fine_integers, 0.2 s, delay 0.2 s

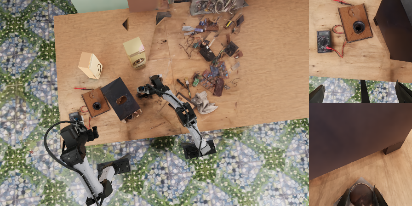R 484 40 32, 4 89 -46, 100 -7 -5, 29. L 273 353 318, 48 -1 -88, 0 -100 1, 92. Camera 157 -2 1307, 19 -4 -98, -20 -98 0
48429,4003,3168,-16222,-14709,-9397,2884,27294,35344,31775,30323,5,7781,9180

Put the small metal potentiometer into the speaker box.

48750,3899,4521,-15946,-14809,-9693,1554,27309,35340,31795,30317,-1,7796,9180
